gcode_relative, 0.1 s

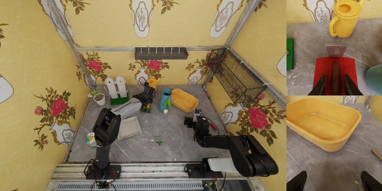R 337 -317 53, 87 -12 -48, -13 -99 2, 88. L 484 36 140, 74 -9 -66, -12 -99 0, 29. Camera -59 61 802, 64 0 -77, -1 -100 -1

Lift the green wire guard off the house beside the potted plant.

T2 G91 G1 X-0.9 Y-0.4 Z-0.3 A0.0 B0.0 C0.0 S0.0
